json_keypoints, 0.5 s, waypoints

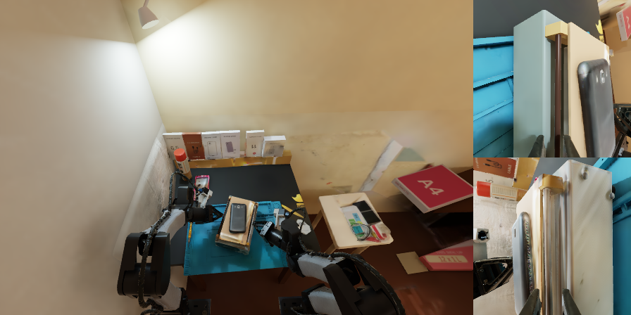R 282 -58 96, 65 66 -38, -10 -42 -90, 20. L 327 99 104, 27 -73 -62, -21 -68 71, 17. Camera -83 23 899, 69 -1 -73, -2 -100 -1
{"right": {"points": [204.2, -137.3, 141.4, 283.9, -49.7, 114.0, 280.1, -66.5, 78.1]}, "left": {"points": [294.3, 187.4, 178.1, 323.3, 86.9, 116.5, 331.1, 111.7, 90.6]}}

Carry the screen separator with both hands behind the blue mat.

{"right": {"points": [208.3, -129.5, 138.2, 288.1, -42.0, 110.7, 284.4, -58.4, 75.5]}, "left": {"points": [292.1, 179.2, 171.6, 321.0, 78.8, 109.8, 328.8, 103.4, 84.2]}}
